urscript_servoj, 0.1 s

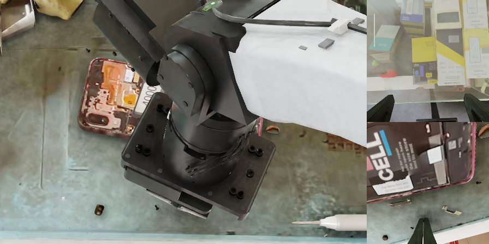R joints 36 110 71 -51 -1 64, 270 -112 16, -1 1 -100, -46 -89 0, 3. L joints 12 76 98 -84 7 11, 275 347 305, 47 -2 -88, -2 -100 1, 92. Camera 2 -4 700, 44 -15 -89, -7 -99 13
servoj([0.6270, 1.9142, 1.2349, -0.8978, -0.0110, 1.1084]) # right
rq_move(245) # right
servoj([0.2037, 1.3333, 1.7073, -1.4606, 0.1153, 0.1946]) # left
rq_move(0) # left

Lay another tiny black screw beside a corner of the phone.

servoj([0.6242, 1.8349, 1.2268, -0.9046, -0.0062, 1.1075]) # right
rq_move(255) # right
